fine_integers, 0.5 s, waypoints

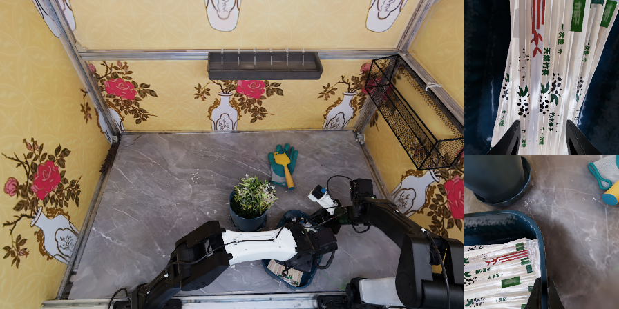R 262 -233 66, 30 61 -74, 79 -59 -16, 6. L 134 -139 42, 20 -13 -97, -35 -93 5, 48. Camera -137 62 882, 65 -2 -76, -3 -100 0
26194,-23252,6638,-23315,-10730,-7826,556,13449,-13884,4221,29835,-5358,3299,4806

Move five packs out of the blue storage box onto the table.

25358,-23542,5494,-23601,-10465,-7067,0,13445,-13803,10503,30432,-5591,3453,1826
